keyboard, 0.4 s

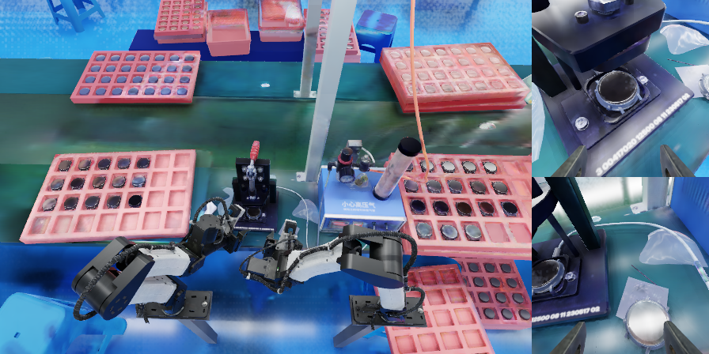R 52 925 398, 8 46 89, 97 16 -17, 64. L -87 931 435, 56 53 63, 75 -2 -66, 61. Camera 978, 0 83 56, 100 0 0

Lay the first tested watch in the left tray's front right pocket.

R> a1 x1 L> a1 r2 w1 z2
